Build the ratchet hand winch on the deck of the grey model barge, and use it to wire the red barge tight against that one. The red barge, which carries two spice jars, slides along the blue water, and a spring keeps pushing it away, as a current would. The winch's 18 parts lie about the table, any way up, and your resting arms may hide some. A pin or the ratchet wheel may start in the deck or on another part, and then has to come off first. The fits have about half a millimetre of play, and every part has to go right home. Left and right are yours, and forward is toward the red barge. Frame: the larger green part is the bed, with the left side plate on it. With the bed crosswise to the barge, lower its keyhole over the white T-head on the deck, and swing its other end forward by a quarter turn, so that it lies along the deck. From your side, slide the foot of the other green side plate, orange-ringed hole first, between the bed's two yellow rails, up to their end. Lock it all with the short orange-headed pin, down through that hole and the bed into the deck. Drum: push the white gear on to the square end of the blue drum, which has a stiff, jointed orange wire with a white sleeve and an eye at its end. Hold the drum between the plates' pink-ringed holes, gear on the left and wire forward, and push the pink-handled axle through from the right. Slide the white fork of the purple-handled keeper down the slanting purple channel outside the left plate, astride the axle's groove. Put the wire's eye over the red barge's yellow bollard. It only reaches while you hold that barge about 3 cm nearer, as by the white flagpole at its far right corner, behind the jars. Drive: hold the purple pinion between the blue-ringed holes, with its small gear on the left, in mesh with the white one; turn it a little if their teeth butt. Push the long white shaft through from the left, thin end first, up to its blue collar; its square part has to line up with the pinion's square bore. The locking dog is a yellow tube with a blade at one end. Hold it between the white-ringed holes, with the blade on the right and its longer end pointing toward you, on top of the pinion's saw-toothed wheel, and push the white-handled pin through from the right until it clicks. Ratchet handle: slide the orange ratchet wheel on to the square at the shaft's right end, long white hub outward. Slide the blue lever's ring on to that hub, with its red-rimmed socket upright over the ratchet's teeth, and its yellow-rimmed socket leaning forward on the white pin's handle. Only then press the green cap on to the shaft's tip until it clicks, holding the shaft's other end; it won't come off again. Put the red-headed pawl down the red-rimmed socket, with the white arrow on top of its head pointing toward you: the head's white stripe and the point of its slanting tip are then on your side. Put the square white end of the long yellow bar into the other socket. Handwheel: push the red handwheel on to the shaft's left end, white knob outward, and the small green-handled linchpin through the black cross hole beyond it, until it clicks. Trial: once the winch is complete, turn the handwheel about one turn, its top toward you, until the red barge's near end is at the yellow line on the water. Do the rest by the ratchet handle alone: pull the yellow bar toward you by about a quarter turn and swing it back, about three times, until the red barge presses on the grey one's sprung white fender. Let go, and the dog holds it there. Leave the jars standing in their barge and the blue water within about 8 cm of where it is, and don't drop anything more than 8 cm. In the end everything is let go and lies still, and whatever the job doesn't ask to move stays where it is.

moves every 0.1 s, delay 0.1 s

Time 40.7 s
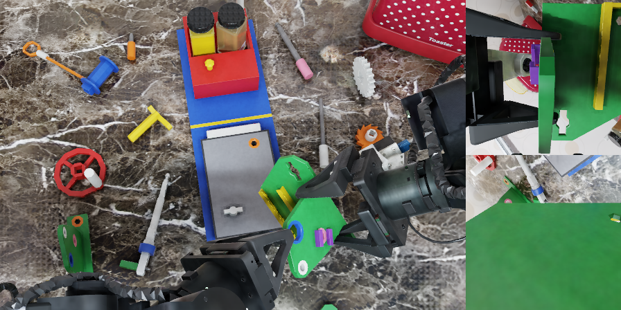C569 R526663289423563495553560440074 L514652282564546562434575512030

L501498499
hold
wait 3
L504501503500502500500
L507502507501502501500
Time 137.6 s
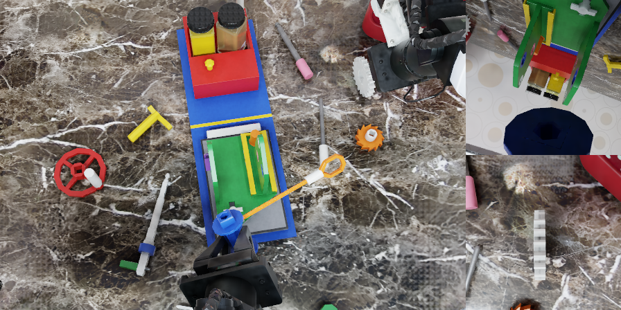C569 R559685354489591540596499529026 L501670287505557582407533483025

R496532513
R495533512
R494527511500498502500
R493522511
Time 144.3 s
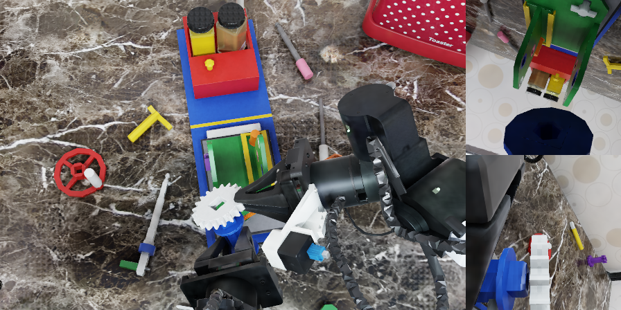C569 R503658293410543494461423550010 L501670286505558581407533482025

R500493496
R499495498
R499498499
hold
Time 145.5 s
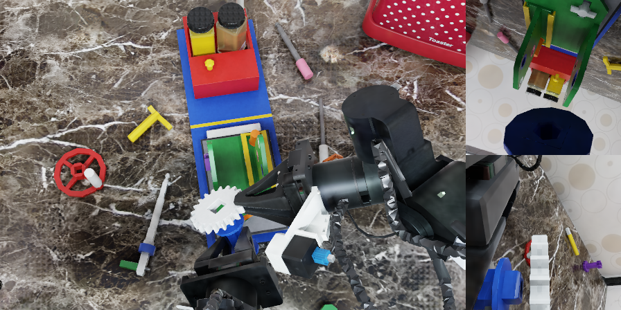C569 R503656292409540493462422550010 L501670286505559581408533482025

R498472543494523505491 L491505502480480485490
R503462557491533510491 L489503500475474481490
R507451568489540515491 L486505498471469479490
R513438574488544523491 L484505495468464478490
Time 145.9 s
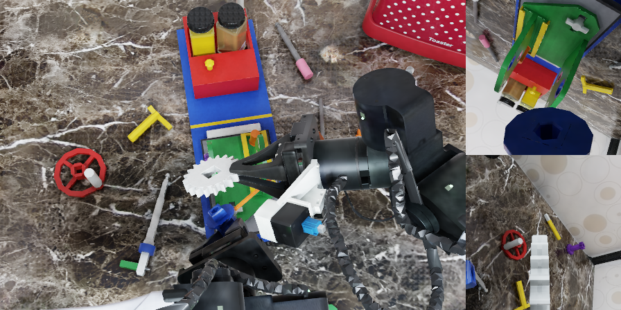C569 R502647301406534508477424561010 L499669289501571570419542458025

R517429574487544530491 L485503492467462478490
R522426569488541535491 L487500487466460478490
R525423563489537539491 L489498483466459479490
R525431554491531538491 L491498478466457480490
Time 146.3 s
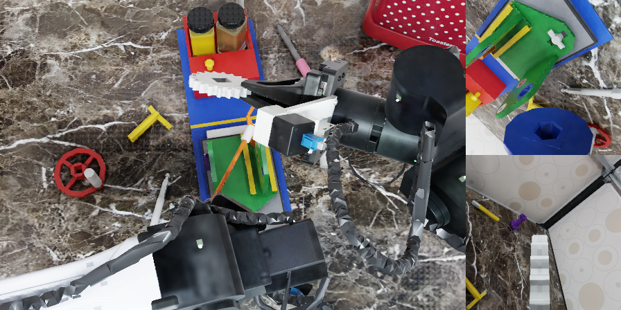C569 R505630319410514540521433571010 L495668290498589546452539421025

R525438548493526537491 L493498475465456481490
R523450540495521531491 L497499471465456482490
R522457533496517527491 L501499469465455483490
R519466525498514521491 L505499465464455486490
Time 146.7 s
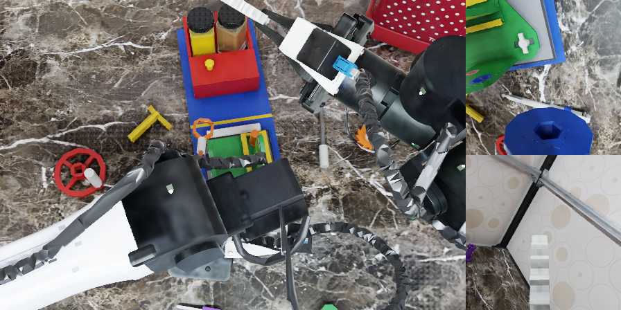C569 R509616330419493558554451569010 L492666286502598518498518402025

R517473520500511516491 L509499462463454487490
R514481516501509510491 L512500459462455490490
R511488514501508506491 L513502457461455493490
R510491512502507503491 L510507454459456498490
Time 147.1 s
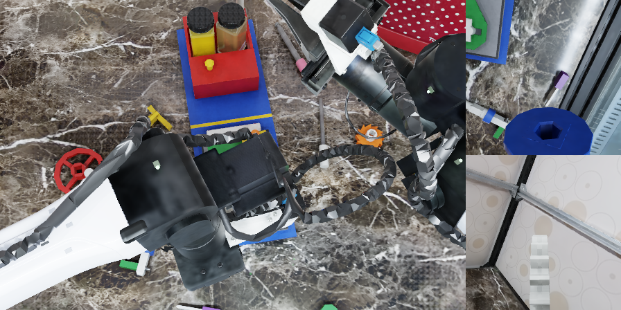C569 R511611332423484562563461567010 L494666277512599490541486410025

R509492512502507503491 L507509452459457501490
R509492512502507502491 L499506457459459503490
R509492511502507502491 L492502462460460504490
R508494509502506502491 L475498474463462502490
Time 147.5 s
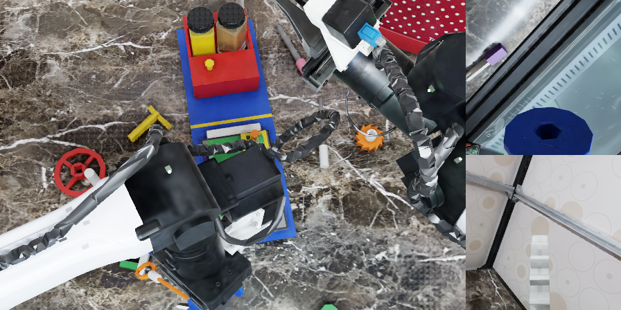C569 R512610334425483564565461566010 L494672264517591461574463444025

R505496506501504501491 L461498483465464502490
R503498503 L453500496471467497490
L452502504475469493490
L472510519477471493490
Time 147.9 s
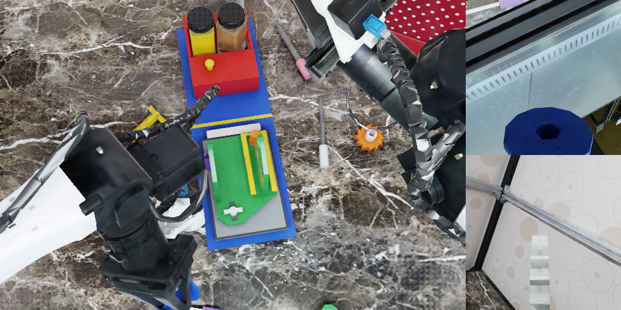C569 R514608335428481567568462562010 L480675264533578447589456490025

L494516532477473492490
L517521538479480494490
L528526539481485495490
L530523533485489496490
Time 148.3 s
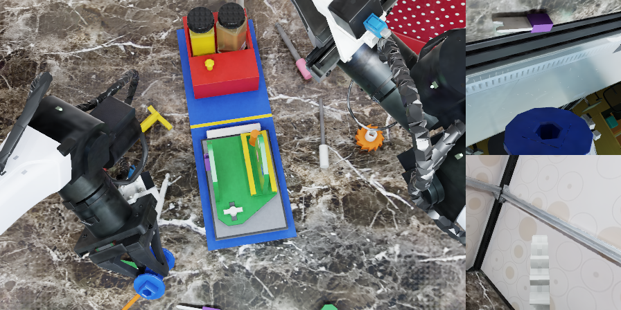C569 R514608336428481567568462562010 L475682275548566443587458525025

L528517530489490495490
L521510520491492495490
L515507513492494496490
L510501506493495497490
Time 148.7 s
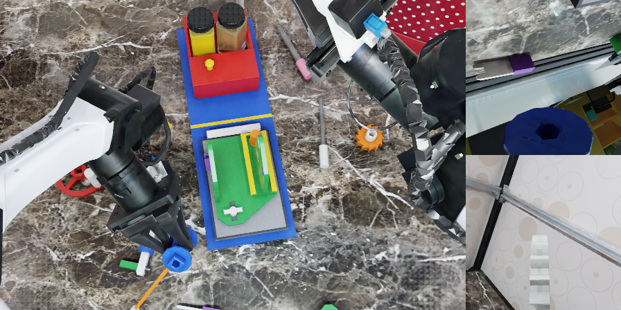C569 R514608336428481567568462562010 L482690283551561440586461533025

L507497502495495497490
L505494499495496497490
L504493498495496497490
L504493498495496497490
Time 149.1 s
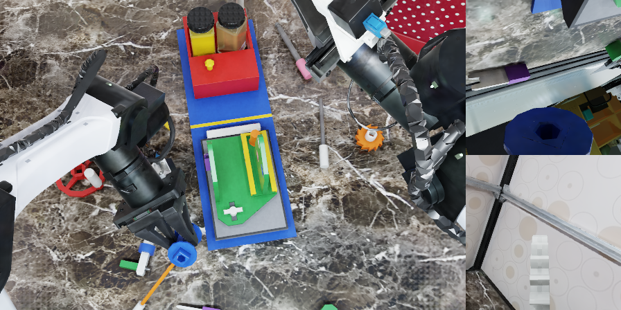C569 R514608336428481567568462562010 L483692285552560440585461535025

L504493498495496497490
L503494498496497497490
L502496498497498498490
L500498497
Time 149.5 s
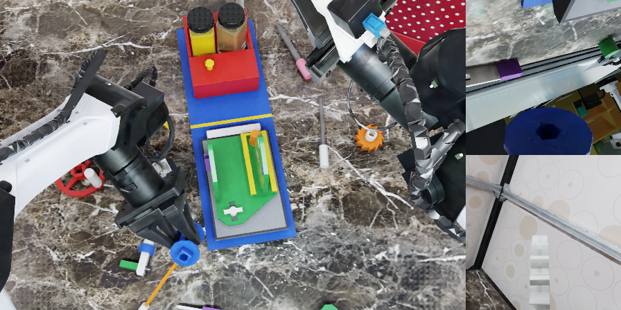C569 R514609336428482567568462562010 L484691285555558440583460538025

L499499497
L498500497
L498500497
L498501497
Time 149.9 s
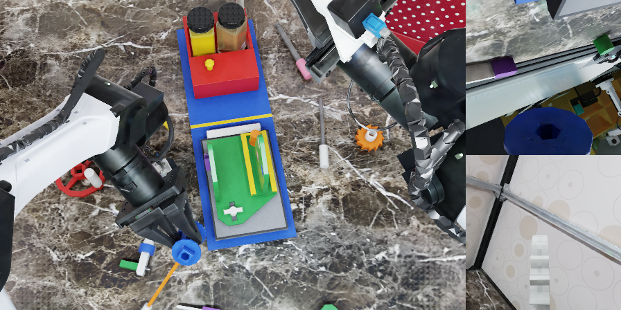C569 R514609336428482567568462562010 L485690285556556440583459539025

L498500498
L499500498
hold
hold
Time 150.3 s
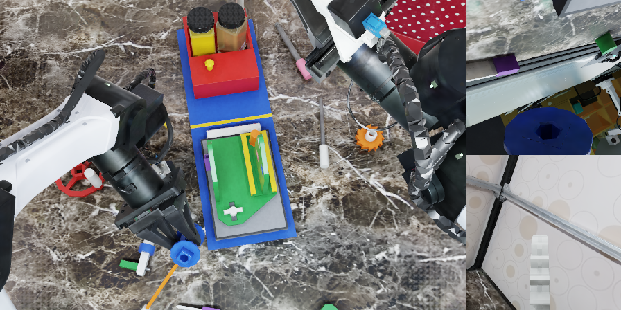C569 R514609336428482567568462562010 L485690284556556439583460539025

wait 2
R493505493496495502491
R486511486491490503491
R478523476483484505491
R473534467476479506491
R467549454467474506491
R464562447460471505491
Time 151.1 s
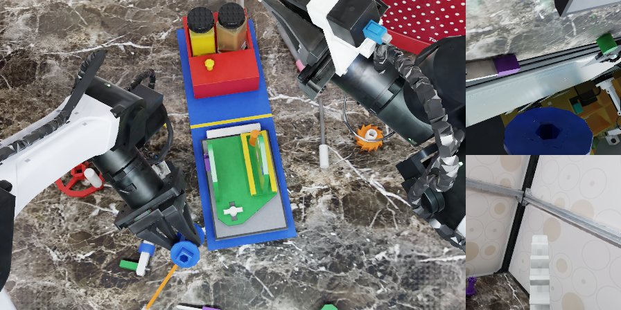C569 R509611329421485559561473575010 L484690284556556439583460540025

R464570441456470504491
R466574439454470503491
R471575438454472501491
R474574437455474499491
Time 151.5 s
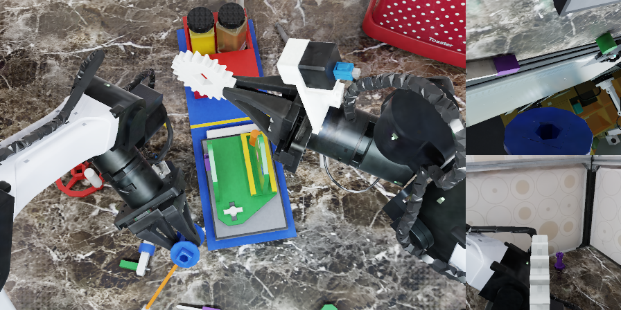C569 R499629312407500537536508593010 L485690284556556439583460539025

R478573437457476497491
R481571437459478496491
R486568440462480495491
R489564443465482495491
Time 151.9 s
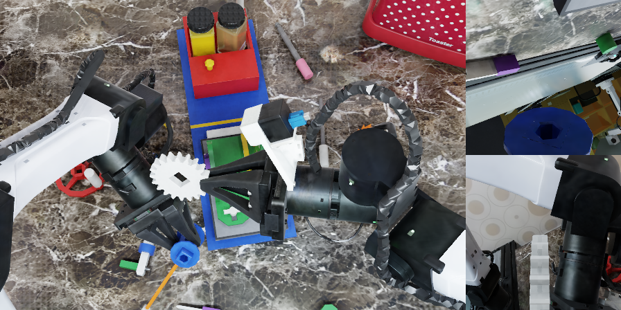C569 R492651293402513511516546588010 L485690284556556439583460539025

R493557451470485495491
R496550456474487494491
R500538471482490496491
R502531484488493498491
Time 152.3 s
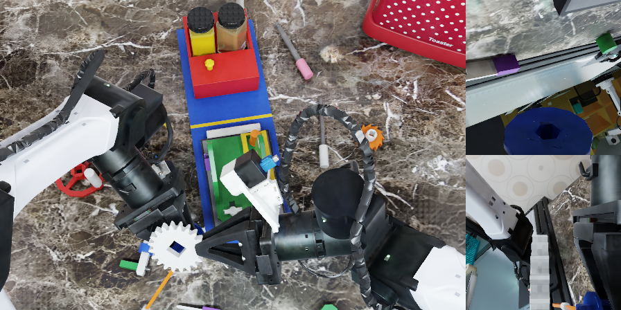C569 R490668280403521492509569572010 L485690284556556439583460539025

R503528495493496499491
R503527500495498498491
R503519501497499499491
R503512498
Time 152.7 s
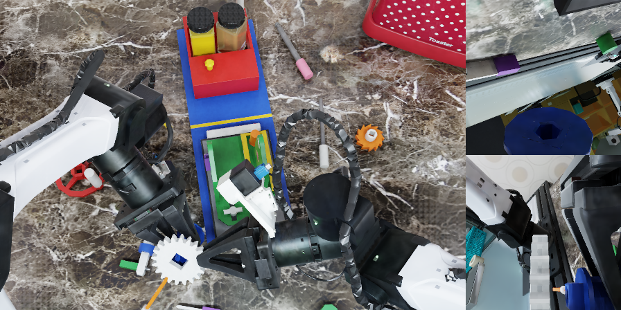C569 R490675279403522488509574567010 L484690284556556439583460539025

R503509495
R503510494498498499491
R503511494497498499491
R503511495497498499491
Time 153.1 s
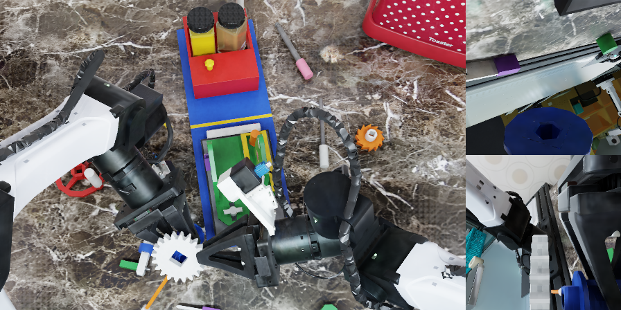C569 R490675279403521488508574567010 L484690284556556439583460539025

R503510496497499499491
R501506497
R500501499
hold
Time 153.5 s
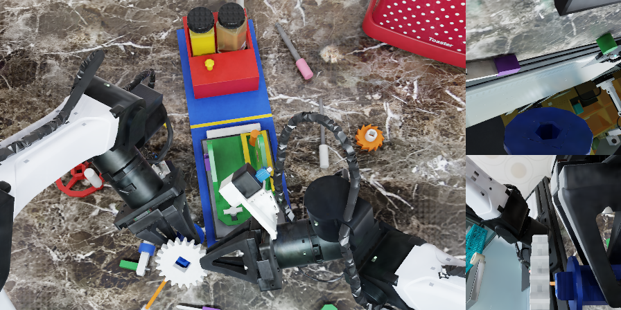C569 R491678278403522486508575565010 L484690284556556439583460539025

hold
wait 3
R500501501
R500501501501499500491
R500502501
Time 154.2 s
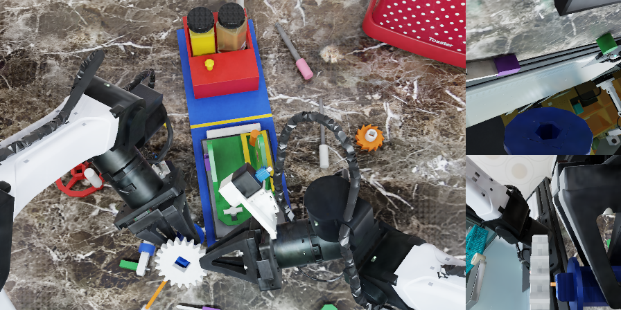C569 R491678278403522486508575565010 L484690284556556439583460539025

R500502502
R500502503501500501491
R500501503
R501500502
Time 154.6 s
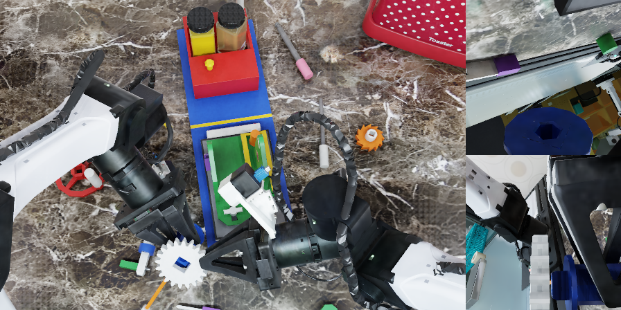C569 R491679278404522485508576565010 L484690284556556439583460539025

hold
hold
hold
hold
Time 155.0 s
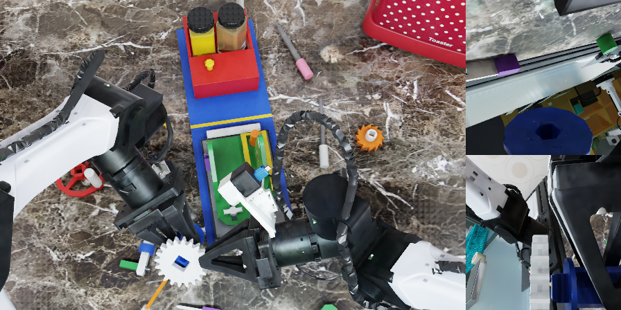C569 R491679279403522485507576565010 L484690284556556439583460539025

hold
hold
hold
hold
R500500501
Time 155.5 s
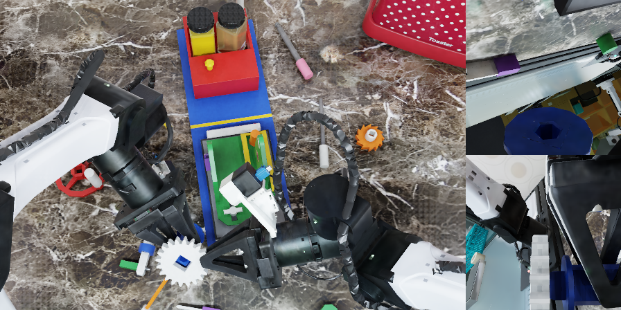C569 R491679279403522486507576565010 L484690284556556439583460539025

hold
R499501502
R499502502
R499503503
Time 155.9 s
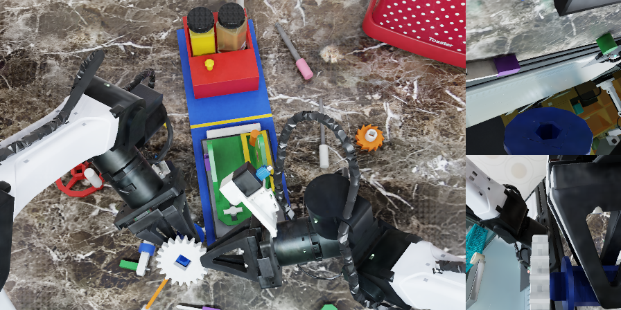C569 R491679279403521486507575566010 L484690284556556439583460539025

R499503503
R500504503
R500505504
R500504503
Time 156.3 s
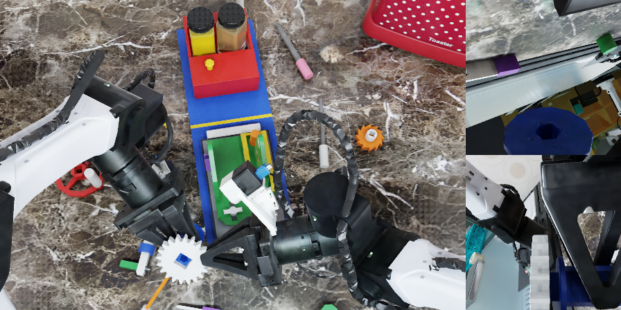C569 R491680280403521486507575566010 L484690285556556439583460539025

R500503502
hold
hold
R500503502500501499508
R500505504
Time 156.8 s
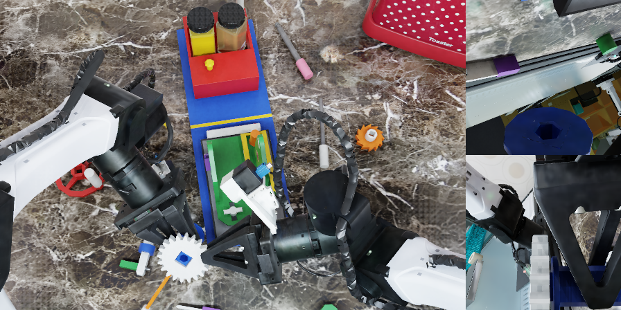C569 R491681280403521486507575566010 L484690285556556439583460539025

R501508505499502498500
R502509506499503497500
R502509506499504497500
R502511507498504496500
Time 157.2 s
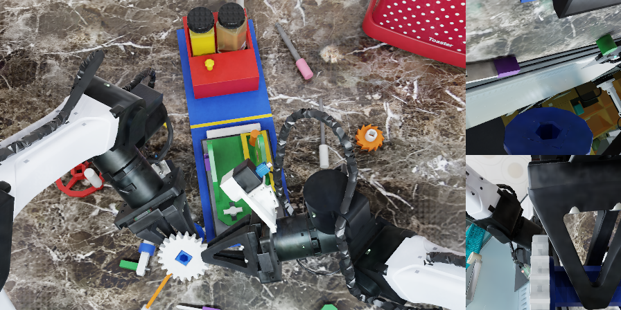C569 R491681281403521486507575566010 L484690285556557440583460539025

R502510506498504496500
R502510506498504496500
R502510505498504496500
R502510505498504496500
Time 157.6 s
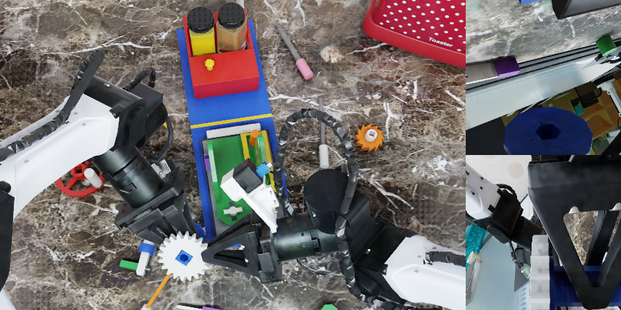C569 R491682281403521486507575566010 L485690285556557440583460539025

R502510505498504496500
R502510505498504496500
R502509505498504496500
R502509505498504496500
R502509505498503496500
R502509505498503496500
R502509504498503497500
R502508504497503497500 L499499499
R502508503497503497500 L499498498
R502507503497503497500 L500498498
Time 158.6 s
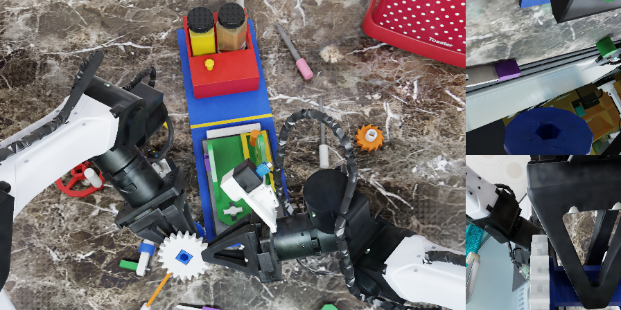C569 R491682281403522486507575566010 L484691285556558440583459538025

R502507503497503497500 L500498498
R502507503498502497500 L500498498
R502506503498502497500 L500498498
R502506502498502498500 L500498498
R502505502498502498500 L500498498
R502505502498502498500 L500498498
R502505502498502498500 L500498498
R502505502498502498500 L499498498
R502505503498502498500 L499498498
R502505502498502498500 L500498498
R502505502498502498500 L500498497
R502505502498502498500 L500498498
R502505502499502498500 L499498498
R501502501499501499528 L492496500501502500490
R500499499500499500528 L485494502504505501490
R501498496500498501516 L475490509511509500490
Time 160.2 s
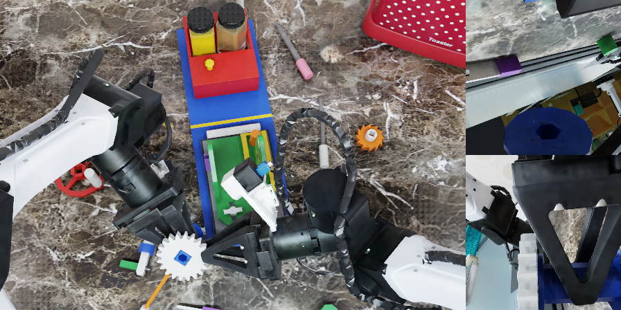C569 R492683282403523488510575565030 L483690284555556439583461539025

R502495493501495502500 L467487517519512500490
R507494492501494502500 L461481518526518502490
R507480487504489507500 L458483522535523505490
R507469493510490510500 L473484517538530509490
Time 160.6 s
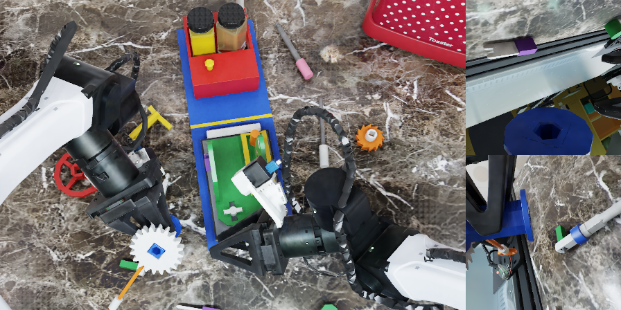C569 R496690286406533495524578558038 L475683287552561440585457529025

R509463498514491511500 L485485508537534514490
R504464517519496509500 L498487502537536518490
R500469534523500505500 L505488500537536519490
R504469548523501502500 L504489509539534520490
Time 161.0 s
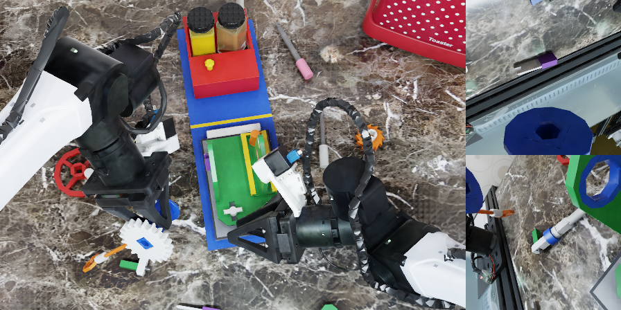C569 R502691292407537505533574558038 L476676289531583453589458484025

R509464557523500501500 L503489520541532519490
R523452547521498502500 L502488531543531518490
R534442539521499502500 L502486538545530517490
R538425527527502504500 L505482543546529517490
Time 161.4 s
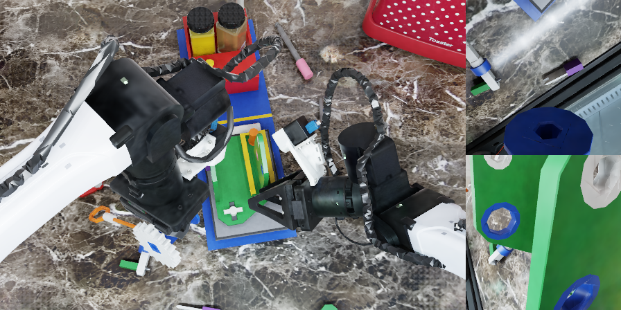C569 R512694306413548514547569555038 L481671288507597476579480442025

R534413504530501505500 L510478547547528517490
R524427486530500500500 L517471551549528516490
R520446487529502496500 L523468554551527515490
R514470519528506491500 L531463556553525513490
